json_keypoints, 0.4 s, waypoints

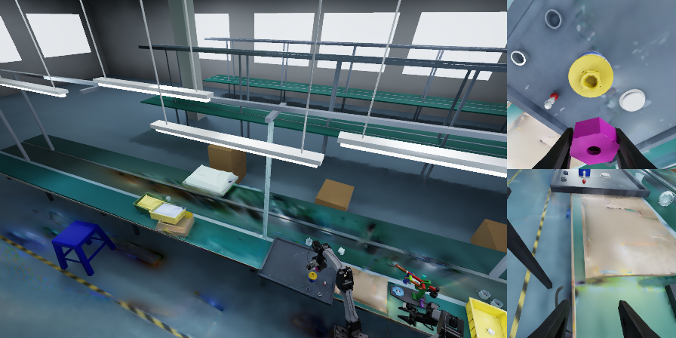R 223 -105 75, 27 83 -49, 96 -24 14, 53. L 351 457 135, 3 0 -100, 75 67 2, 43. Camera -861 589 1754, 80 25 -54, 30 -95 0
{"right": {"points": [190.4, -204.1, 134.1, 188.2, -96.3, 70.0, 258.5, -113.5, 80.3]}, "left": {"points": [347.7, 456.6, 255.3, 374.5, 478.1, 136.1, 327.7, 436.2, 134.6]}}

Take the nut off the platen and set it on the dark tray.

{"right": {"points": [190.4, -204.1, 134.1, 187.7, -96.2, 69.9, 258.9, -113.6, 80.3]}, "left": {"points": [379.8, 419.9, 212.8, 394.7, 424.2, 93.4, 375.0, 420.9, 92.5]}}
